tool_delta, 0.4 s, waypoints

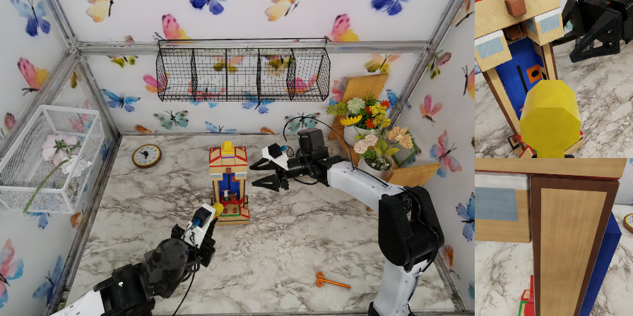R 51 657 494, -96 26 -5, -6 -5 100, 54. L -62 609 323, 45 25 86, 86 15 -49, 11. Camera 867, 0 76 65, 100 0 0

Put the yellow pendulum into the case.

R488502529500500506499 L512497498501505497489
